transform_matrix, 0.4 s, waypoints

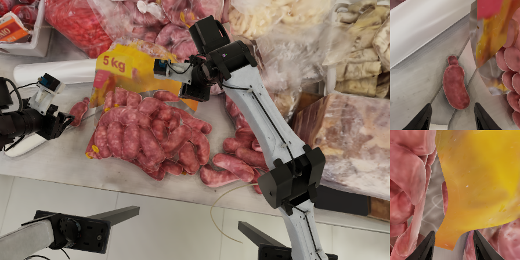R 422 59 95, 1 50 -87, 100 3 3, 49. L 307 374 74, 45 -20 -87, -38 -93 1, 54. Camera 155 -7 777, 22 3 -98, 14 -99 1
right matrix: -0.036 0.999 0.011 0.422 0.867 0.025 0.497 0.059 0.497 0.028 -0.867 0.095; gripper: 0.049
left matrix: 0.810 -0.376 0.449 0.307 -0.322 -0.926 -0.195 0.374 0.490 0.014 -0.872 0.074; gripper: 0.054

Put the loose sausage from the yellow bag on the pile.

right matrix: -0.026 1.000 -0.014 0.420 0.849 0.030 0.528 0.101 0.528 0.002 -0.849 0.031; gripper: 0.048
left matrix: 0.811 -0.375 0.449 0.307 -0.322 -0.927 -0.194 0.374 0.489 0.013 -0.872 0.074; gripper: 0.053
